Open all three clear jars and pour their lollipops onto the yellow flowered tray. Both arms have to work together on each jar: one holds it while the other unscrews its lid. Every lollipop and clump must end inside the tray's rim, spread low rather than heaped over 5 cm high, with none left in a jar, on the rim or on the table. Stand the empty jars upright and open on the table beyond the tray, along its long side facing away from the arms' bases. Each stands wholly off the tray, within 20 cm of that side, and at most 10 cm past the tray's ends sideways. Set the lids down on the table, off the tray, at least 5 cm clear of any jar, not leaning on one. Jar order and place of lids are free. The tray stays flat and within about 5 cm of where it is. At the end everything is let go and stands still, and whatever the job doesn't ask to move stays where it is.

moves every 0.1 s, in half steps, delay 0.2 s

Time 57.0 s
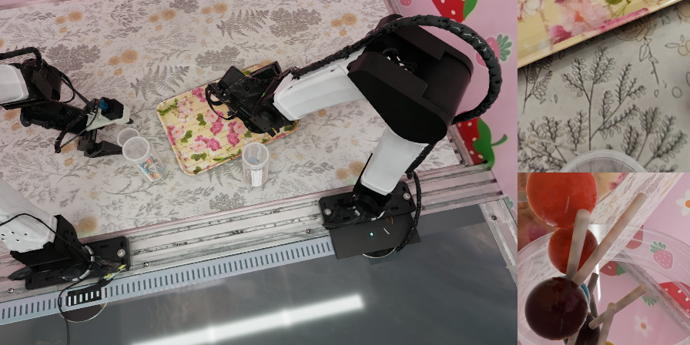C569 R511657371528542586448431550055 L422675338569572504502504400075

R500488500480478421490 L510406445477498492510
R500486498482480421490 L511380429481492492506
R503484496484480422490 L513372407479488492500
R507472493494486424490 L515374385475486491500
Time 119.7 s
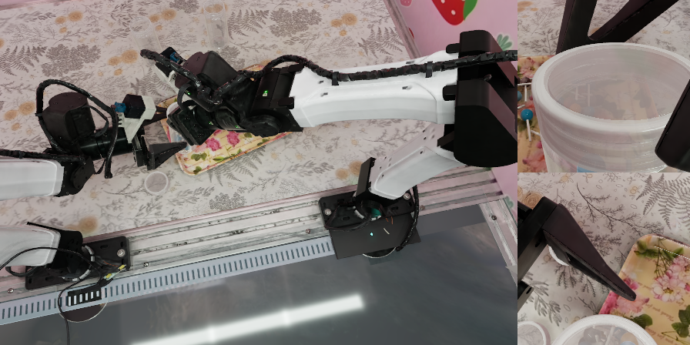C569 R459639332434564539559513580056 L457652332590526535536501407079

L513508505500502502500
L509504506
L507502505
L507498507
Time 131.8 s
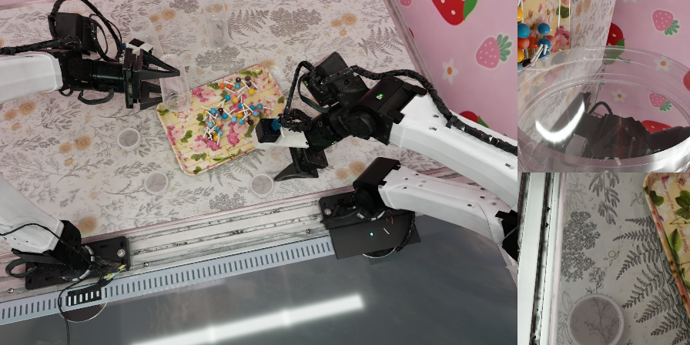C569 R503651312431571487481499598076 L455644352596527509525405518054

L439502576633494541490
L439500576632492543490
L437498578631492549490
L435496577631490553490
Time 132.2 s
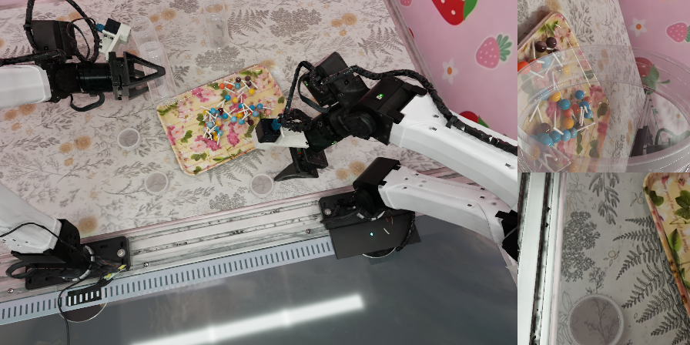C569 R503651312431571487481499598076 L446646360592528527536412468054

L433492577628488556490
L433494577625486560490
L438504572612484555490
L441514566601484549490
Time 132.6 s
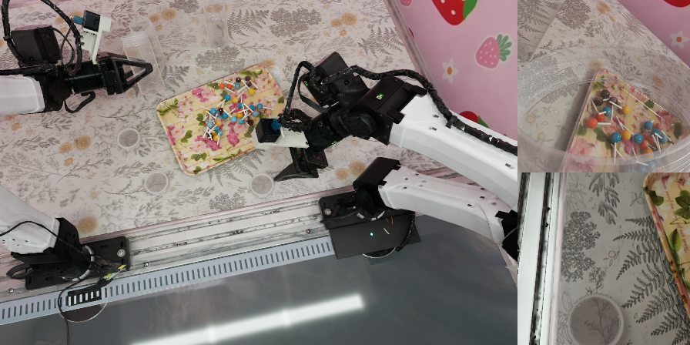C569 R503651312431571487481499598076 L437646367586526545551450430054

L456548551573484536490
L466570541550486526490
L478580531529490518490
L483578525520490514490
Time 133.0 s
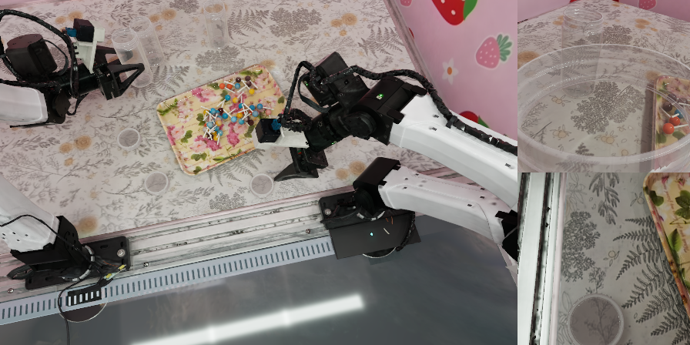C569 R503651312431571487481499598076 L431651373580520557560489421054

L486562520514490511490
L487554516508490510490
L487534516508492510490
L487520518511492508490
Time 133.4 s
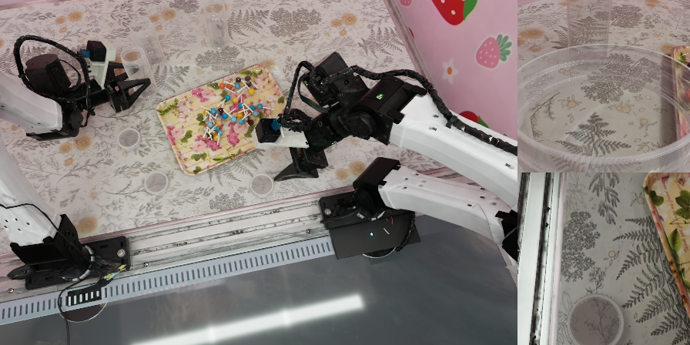C569 R503651312431571487481499598076 L430664374579521558560492421054

L488514518511492508490
L487514516509492508490
L489514516507492507490
L489514516507492507490
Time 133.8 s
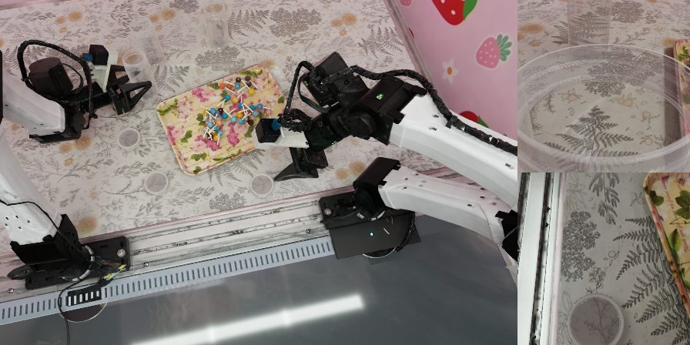C569 R503651312431571487481499598076 L430665374579521558560493421054

L489514514505492507490
L490512512503494507490
L492512509499494504490
L493512505498496502490
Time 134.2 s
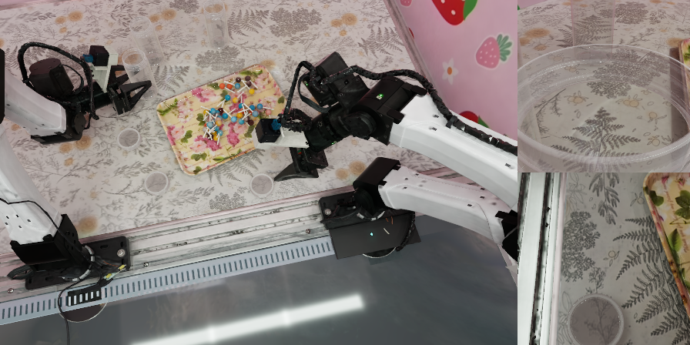C569 R503651312431571487481499598076 L429665375578520560561498421054

L496512501496496501490
L496512499494496501490
L498512500494498499490
L498510500494498499490
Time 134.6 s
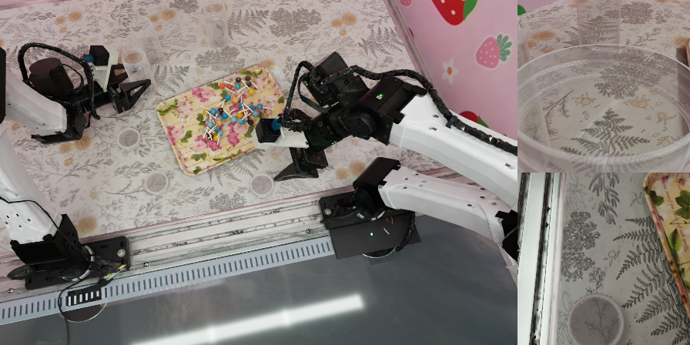C569 R503651312431571487481499598076 L429665376577519561562500422054

L498510500494498499540
L498510498494498499540
L501504496496500499528
L507486495
